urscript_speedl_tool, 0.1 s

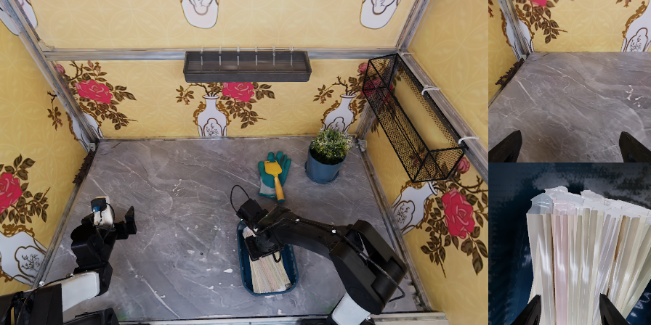R 57 853 345, -7 99 13, 92 1 39, 53. L -397 768 434, -9 27 96, 100 3 9, 92. Camera 882, 0 77 64, 100 0 0

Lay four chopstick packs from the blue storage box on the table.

speedl(in_tool([-0.006, 0.007, 0.005, -0.01, 0.02, -0.01]), a=5) # right
rq_move(123) # right
speedl(in_tool([0.000, 0.000, 0.000, 0.00, 0.00, 0.00]), a=5) # left
rq_move(0) # left
